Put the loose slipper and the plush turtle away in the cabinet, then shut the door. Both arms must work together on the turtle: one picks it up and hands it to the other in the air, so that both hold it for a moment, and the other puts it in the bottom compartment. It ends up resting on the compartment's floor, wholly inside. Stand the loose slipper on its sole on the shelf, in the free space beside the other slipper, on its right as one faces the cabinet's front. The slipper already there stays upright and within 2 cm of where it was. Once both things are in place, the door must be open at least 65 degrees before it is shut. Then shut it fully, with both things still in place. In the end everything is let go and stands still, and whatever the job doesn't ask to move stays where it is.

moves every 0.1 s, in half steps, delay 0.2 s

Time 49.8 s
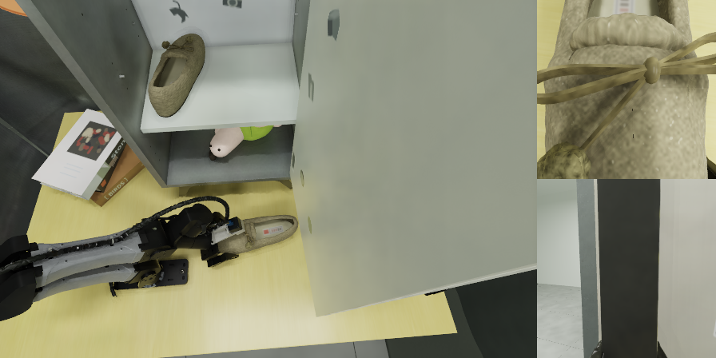C563 R534597261412468464462500592030 L476710305565575515523499403092

R508484499495496505490 L500498502500498500460
R508484499495496505490 L500498500500498500460
R508484499495496505490 L500498500500498500460
R508484499495496505490 L500498502500498500460
R508484499495496505490
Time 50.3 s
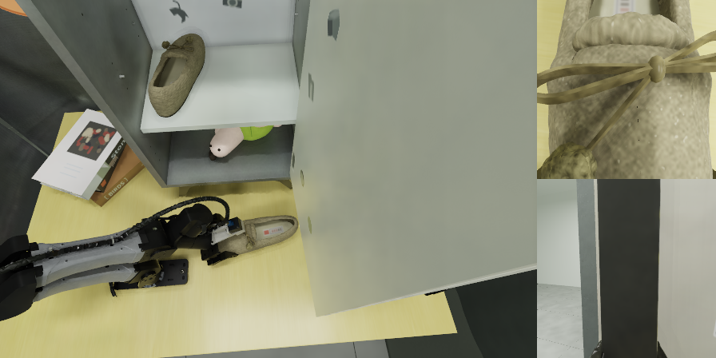C563 R534597261412468464462500592030 L476710305565575515523499403083

R508484499495496505490
R508484499495496505490
R508484499495496505490
R508484499495496505490
R508484499495496505490
R508484499495496505490
R508484499495496505490
R508484499495496505490 L491474503500494502490
R508484499495496505490 L481450505499490504490
R508484499495496505490 L453430505499476506490
R508484499495496505490 L428420505497468508490
R508484499495496505490 L424404505497464508490
R508484499495496505490 L428396505496464512490
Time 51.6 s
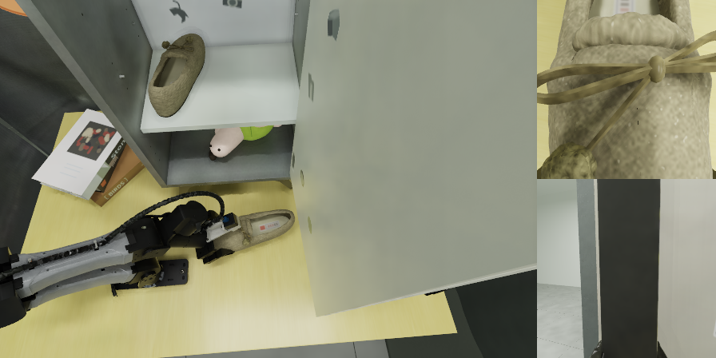C563 R534597261412468464462500592030 L472699305564574521531500405083

R508484499495496505490 L454382507497472508490
R508484499495496505490 L472374512500476502490
R508484499495496505490 L485418508500484500490
R508484499495496505490 L491464505500492502490
R508484499495496505490 L494504501497496504490
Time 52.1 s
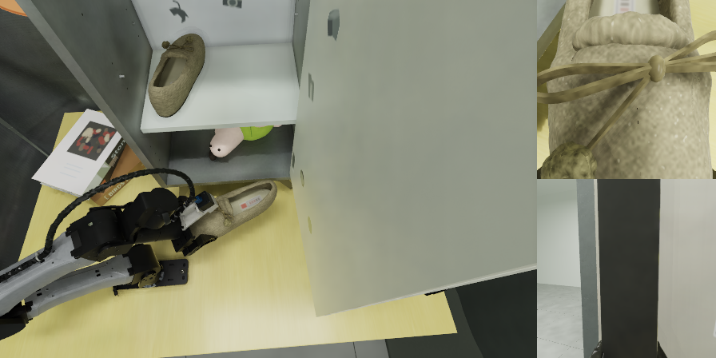C563 R534597261412468464462500592030 L464673308560573533548500412083

R508484499495496505490 L498508502
R508484499495496505490 L505500505
R508484499495496505490 L509496505
R508484499495496505490 L509496507
R508484499495496505490 L507496507
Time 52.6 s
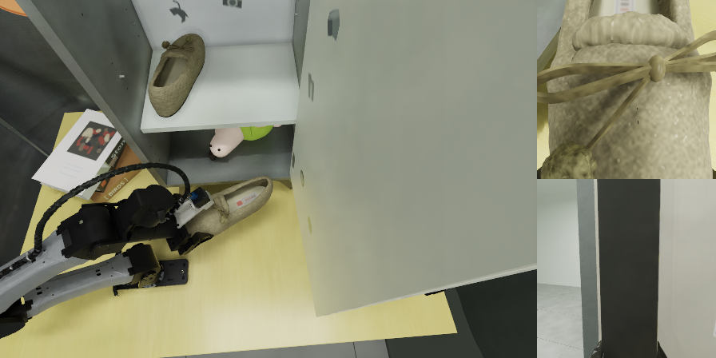C563 R534597261412468464462500592030 L462674307557575532549499413083

R508484499495496505490 L507494505
R508484499495496505490 L508496503
R508484499495496505490 L504498503
R508484499495496505490
R508484499495496505490
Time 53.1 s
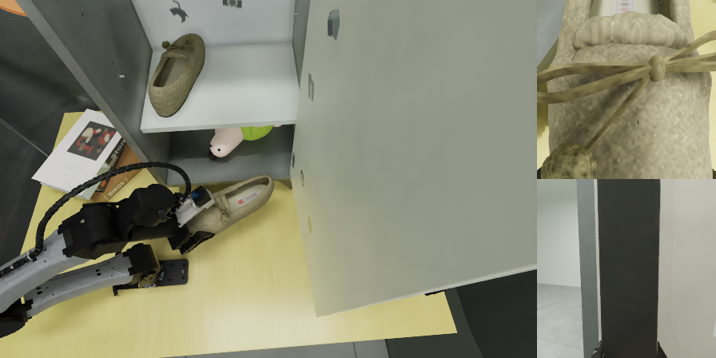C563 R534597261412468464462500592030 L463673307558574533550500413083

R508484499495496505490
R508484499495496505490
R508484499495496505490
R508484499495496505490
R508484499495496505490
R508484499495496505490 L504466499503500496490
R508484499495496505490 L510432498505500493490
R508484499495496505490 L515386496508500485490
R508484499495496505490 L517356494511498481490
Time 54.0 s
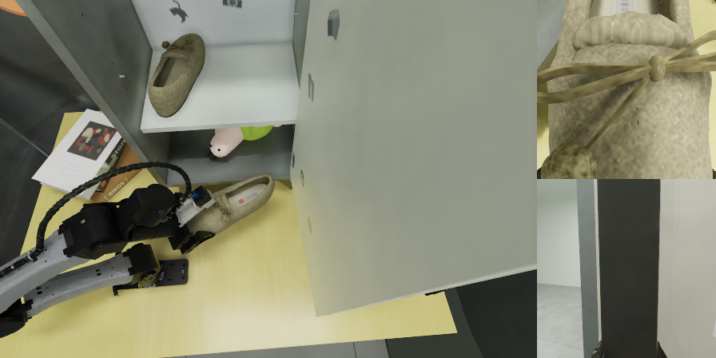C563 R534597261412468464462500592030 L464671307559574533549500413083

R508484499495496505490 L512352504509492481490
R508484499495496505490 L506358513504484486490
R508484499495496505490 L506374537501472494490
R508484499495496505490 L508382554498464498490
R508484499495496505490 L513398577498456502490
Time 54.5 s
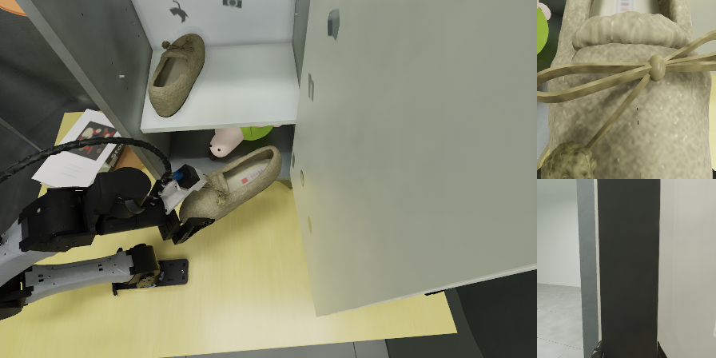C563 R534597261412468464462500592030 L469640308568561540551499414083

R508484499495496505490 L512408595497450506490
R508484499495496505490 L507434598497450508490
R508484499495496505490 L502452591497454508490
R508484499495496505490 L500472579495458507490
R508484499495496505490 L494474578495458505490
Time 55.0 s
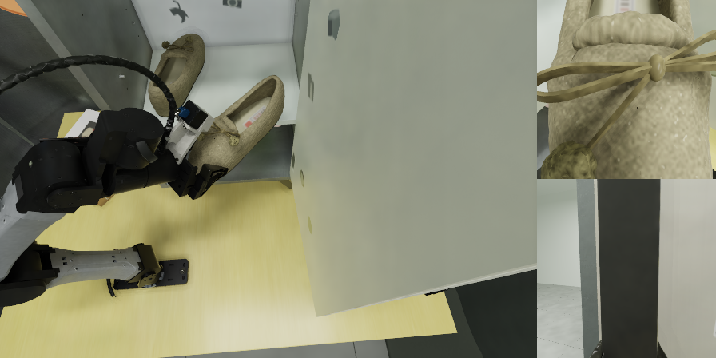C563 R534597261412468464462500592030 L476622326555563555572499430083

R508484499495496505490 L497476585495456503490
R508484499495496505490 L496488580495458505490
R508484499495496505490 L498504583495458507490
R508484499495496505490 L496514582493458509490
R508484499495496505490 L494514576495460507490
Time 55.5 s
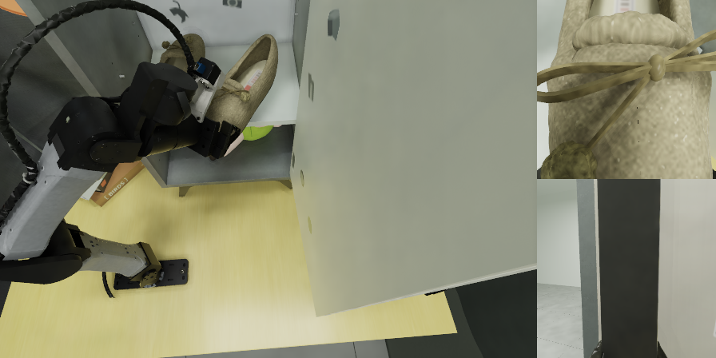C563 R534597261412468464462500592030 L479618342540566564586498448083

R508484499495496505490 L494518576493466507490
R508484499495496505490 L493520570493472507490
R508484499495496505490 L490518565493476507490
R508484499495496505490 L489514543495484507490
R508484499495494505490 L491514531495488507490
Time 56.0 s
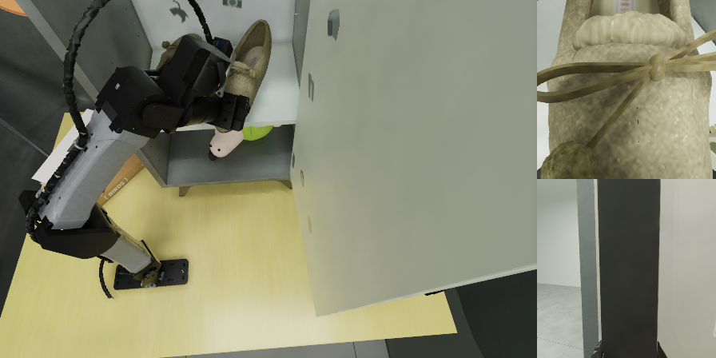C563 R534597261412468464462500592030 L482622357526570567594499465083

R508484499495496505490 L492514525495492507490
R508484499495494505490 L492512529495494505490
R508484499495496505490 L494516527493494505490
R508484499495496505490 L497516522493496505490
R508484499495496505490 L498512514493498505490
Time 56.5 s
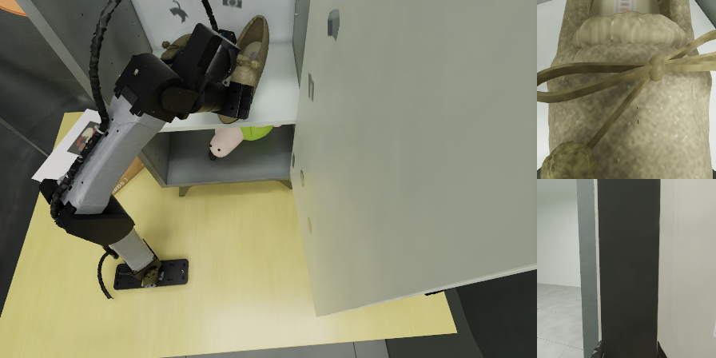C563 R534597261412468464462500592030 L482625363522572566595499469083

R508484499495496505490 L497514510495500505490
R508484499495496505490 L495518507495500505490
R508484499495496505490 L495522509495500505490
R508484499495496505490 L495522507
R508484499495496505490 L495514507
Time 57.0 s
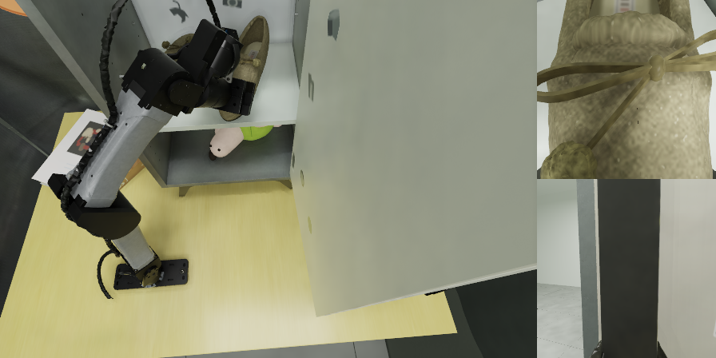C563 R534597261412468464462500592030 L483627365521573564595500469083

R508484499495496505490 L495508503
R508484499495496505490 L492508501
R508484499495496505490 L492508501
R508484499495496505490 L492508501
R508484499495496505490 L492508501
R508484499495496505490 L492508499
R508484499495496505490 L494508499
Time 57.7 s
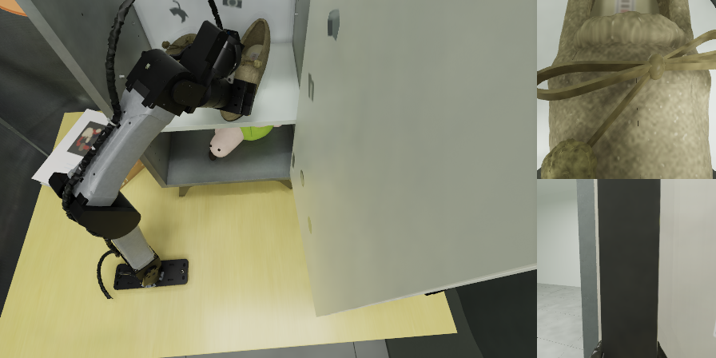C563 R534597261412468464462500592030 L483627366521573565595499469083

R508484499495496505490 L494508497
R508484499495496505490 L494508497
R508484499495496505490 L494508497
R508484499495496505490 L494508497
R508484499495496505490 L494508497
R508484499495496505490 L494508497
R508484499495496505490 L494508497
R508484499495496505490 L496506497
R508484499495496505490 L496506497
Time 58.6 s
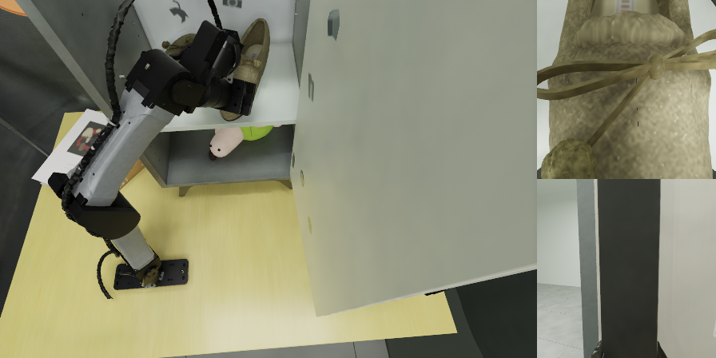C563 R534597261412468464462500592030 L482627366521573565595500469083

R508484499495496505490 L496506497
R508484499495496505490 L496506497
R508484499495496505490 L496506497
R508484499495496505490 L496506497
R508484499495496505490 L496506497
R508484499495496505490 L496506497
R508484499495496505490 L498506498
R508484499495496505490 L498506500
R508484499495496505490 L500504500500500502514
R508484499495496505490 L500504500500500502512
R508484499495496505490 L500504500500500502511
R508484499495496505490 L511494508505500495500
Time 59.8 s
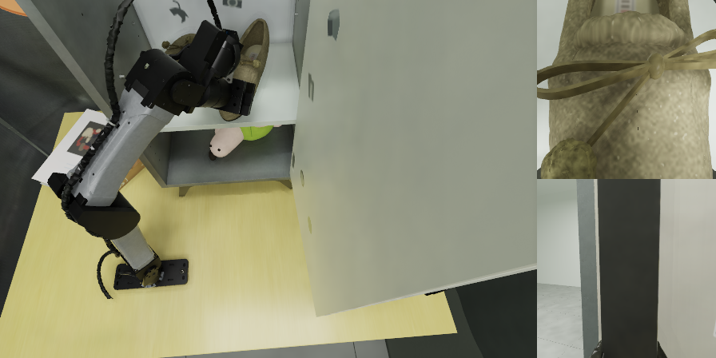C563 R534597261412468464462500592030 L481629365519576563595502470092

R508484499495496505490 L515488510507500491500
R508484499495496505490 L517486511507500491500
R508484499495496505490 L515482510507500491500
R508484499495496505490 L511482506507500493500
R508484499495496505490 L508486503505500495500
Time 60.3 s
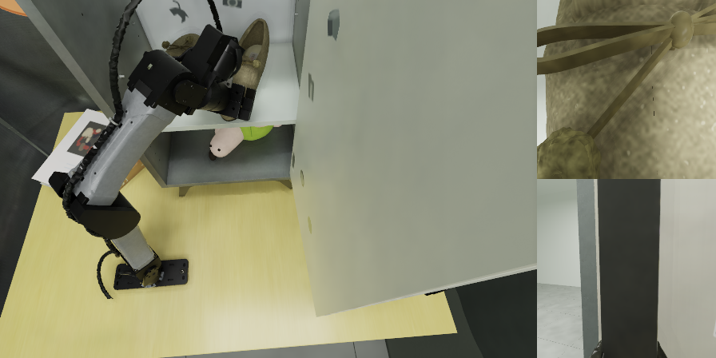C563 R534597261412468464462500592030 L481630366518576563595502470092

R508484499495496505490 L506488501
R508484499495496505490 L502492500
R508484499495496505490 L500494498
R508484499495496505490
R508484499495496505490
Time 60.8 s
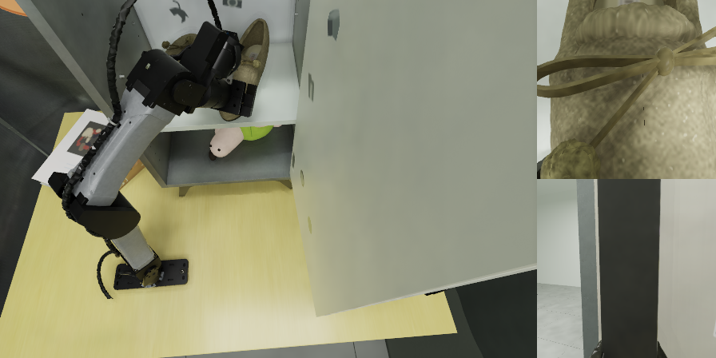C563 R534597261412468464462500592030 L482628366520574564595501470092

R508484499495496505490
R508484499495496505490
R508484499495496505490
R508484499495496505490 L490492472504500499500
R508484499495496505490 L482482445509500497500
R508484499495496505490 L482480447509500497500
R508484499495496505490 L479460436513504494500
R508484499495496505490 L476458432513506494500
R508484499495496505490 L476472430510506498500
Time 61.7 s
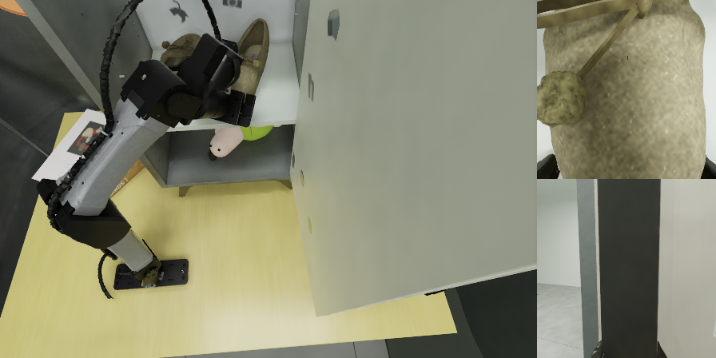C563 R534597261412468464462500592030 L480626359521572566595502469092

R508484499495496505490 L480480420506518501500
R508484499495496505490 L476488415503526505500
R508484499495494505490 L477498424501526508500
R508484499495496505490 L478504418498536510500
R508484499495494505490 L479510414498542514500
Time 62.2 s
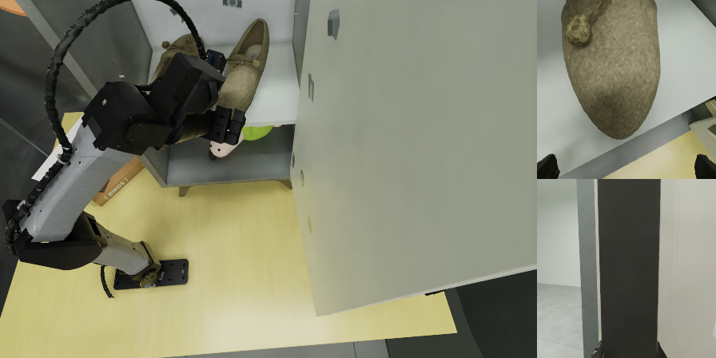C563 R534597261412468464462500592030 L477621344529568567591502459092

R508484499495496505490 L485516427496538514500
R508484499495496505490 L488516419496542512500
R508484499495496505490 L491520414494548511500
R508484499495496505490 L495522428494540511500
R508484499495496505490 L494518422495544509500
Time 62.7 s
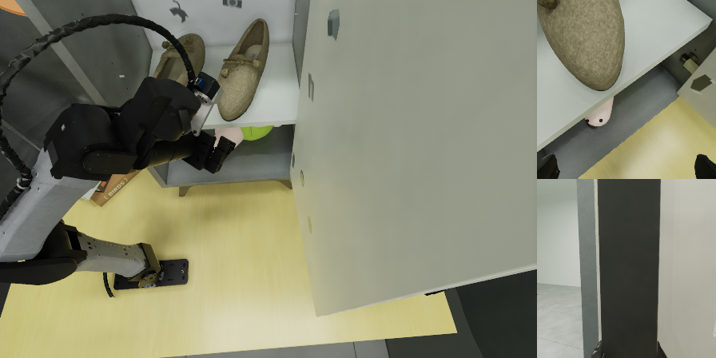C563 R534597261412468464462500592030 L475622331539570560580507440092

R508484499495496505490 L495522416497548510500
R508484499495496505490 L495528400494556511500
R508484499495496505490 L491528398496558512500
R508484499495496505490 L491526400497558510500
R508484499495496505490 L489530401497560510500
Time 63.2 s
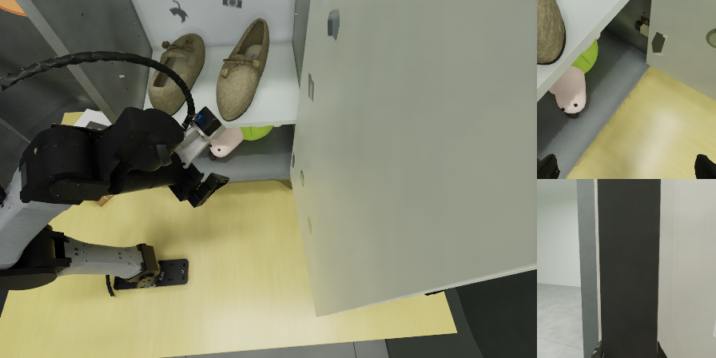C563 R534597261412468464462500592030 L474624315551572546559509420092

R508484499495496505490 L488530403495560509500
R508484499495496505490 L484530405495560509500
R508484499495496505490 L482530406495560509500
R508484499495496505490 L480532406497560510500
R508484499495496505490 L475530409497560508500
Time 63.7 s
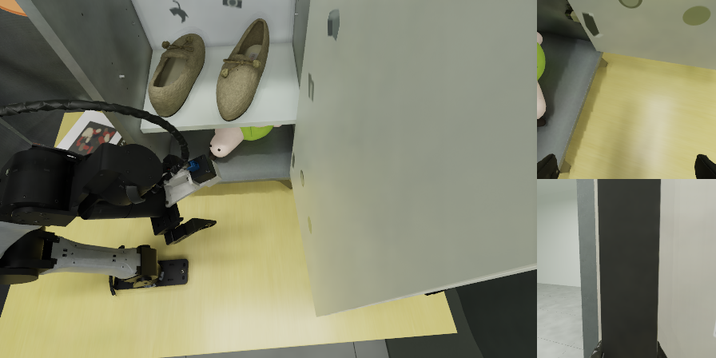C563 R534597261412468464462500592030 L473627298562575525527510404092

R508484499495496505490 L473530411497558508500
R508484499495496505490 L469530414495558507500
R508484499495496505490 L466530416495558507500
R498484498495498505490 L464530418497558510500
R486484496495502505490 L464528420497560510500
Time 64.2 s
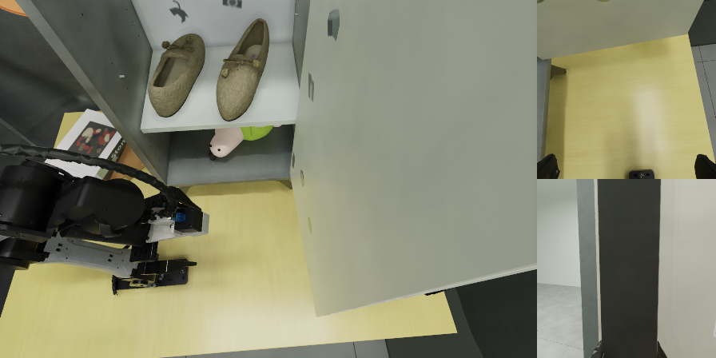C563 R534597261412468464462500592030 L468631282564576503492510401092

R462484494495512505490 L461528421497560508500
R442484493495518507490 L459530425497558510500
R426484497495524507490 L460528427497556510500
R419484500495526507490 L463522436495552507500
R431482504495522507490 L468520447495544507500
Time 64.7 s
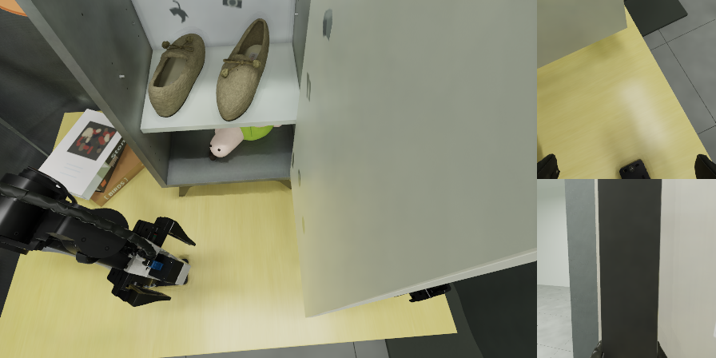C563 R525597260409469473472500596030 L462635268559578480458509410092

R432484510495522507490 L467520449495540507500
R431484514495524507490 L470518447497542508500
R425484517495528507490 L470518447497542508500
R449484517495520507490 L477514462497530506500
R449486518495520507490 L478516460497530508500
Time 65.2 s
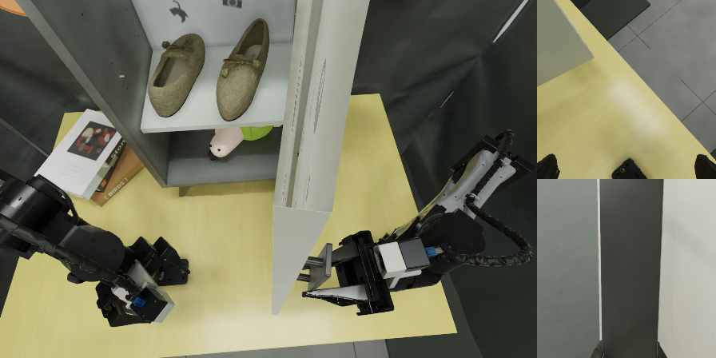C563 R507597261405469491491499600030 L458637259550580466437507422092

R447492518497520506490 L479518454497534508500
R427492525497526506490 L476520446497540510500
R448492520497520506490 L482516457495532507500
R452492525497520504490 L482512457495530505500
R449494529497522504490 L479510454495532505500
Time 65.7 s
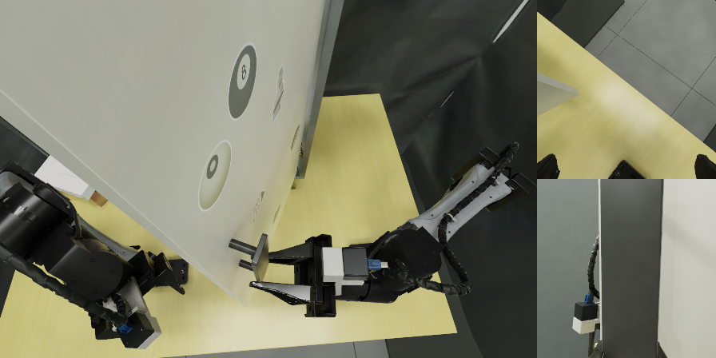C563 R492597265406468508508499600030 L455639252541582459425505435092

R431492538497528504490 L472512447495538507500
R451494531497522504490 L480512460495528507500
R454494534497522504490 L481512467495526505500
R452494539498522502490 L479510468495524505500
R436494549498530502490 L475508466493528505500
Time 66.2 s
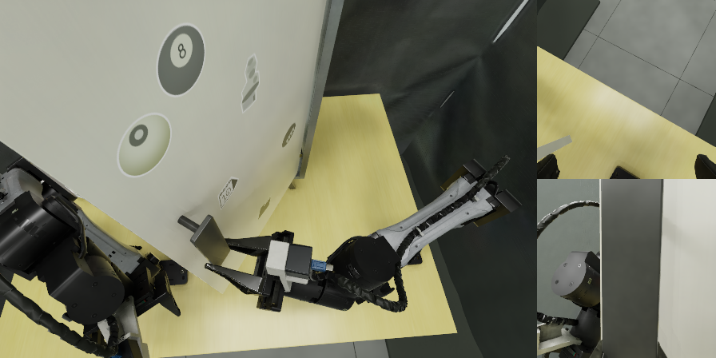C563 R481597270408467521523499597030 L453640246532583454416503446092

R456494538498522502490 L480508471495522505500
R459496542498522502490 L485508479495516505500
R459496546498522502490 L486506486495512503500
R445496558498530502490 L488504488495510503500
R461496547498522502490 L487504490495508503500
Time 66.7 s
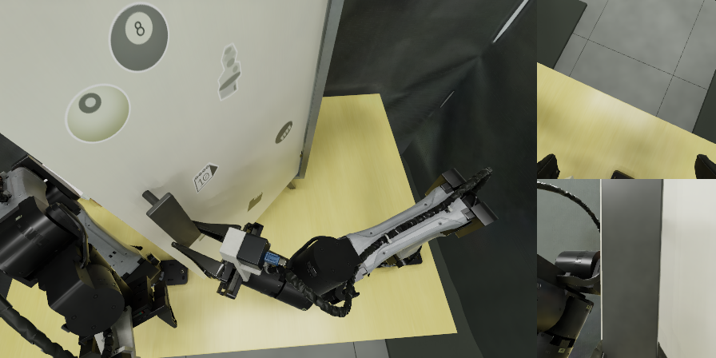C563 R469597278413466537539499592030 L451641243528583451412502453092

R466496549498522502490 L489504490495508503500
R464498553498524500490 L489504492495506503500
R451498567498530500490 L493502493498506502500
R468498554498522500490 L497500495
R472498554498522500490
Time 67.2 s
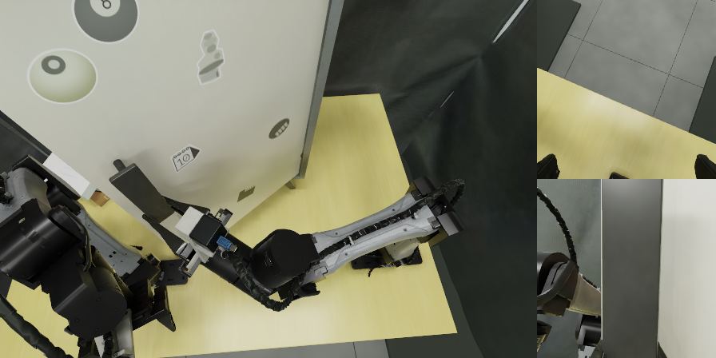C563 R457597289422466552555499583030 L450642242524583449410499456092

R471500560498524500490
R460498577496532499490
R475500559496524499490
R479500558496522499490
R480502562496524499490
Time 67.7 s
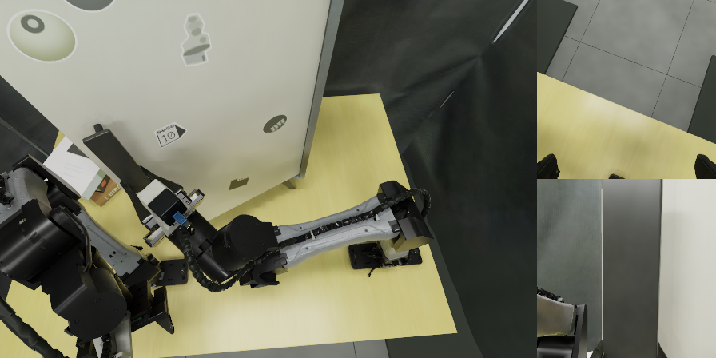C563 R449597301432465564569499572030 L450642242524582449410499457092

R472500581496530499490
R480502562496524499490
R486502563496522497490
R486502569496524497490
R484502580494528497490
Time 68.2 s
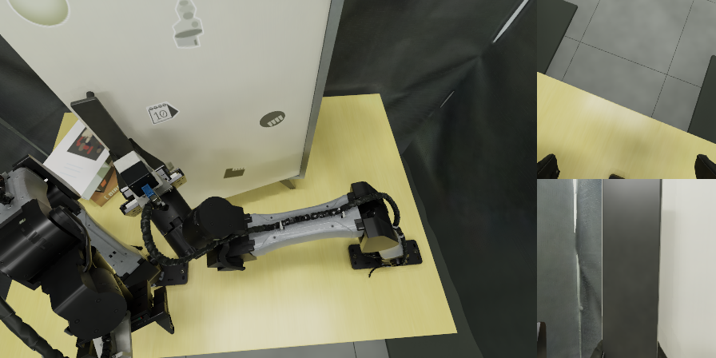C563 R443597312443464574579499561030 L450642242524582449410499457092

R488504565494524497490
R494504556494520497490
R499504548494516497490
R499504548494516497490
R500504542494514497490
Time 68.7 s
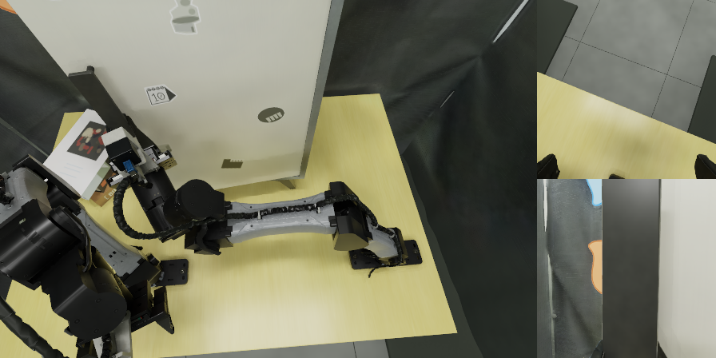C563 R440596324455463581588499548030 L450642242524582449410499457092

R500504540493514495490
R503506535493512495490
R501506531493510495490
R502506529493508495490
R502506529493510495490
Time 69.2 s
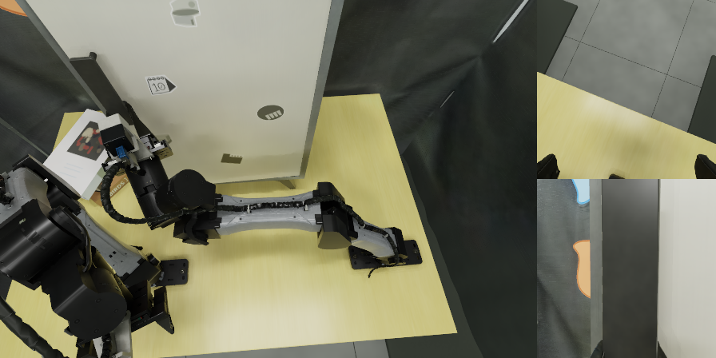C563 R439596330461462584591500542029 L450642242524582449410499457092

R502506529493510495490
R503506523493508495490
R504506517493504495490
R504506517493504493490
R504506517493504493490
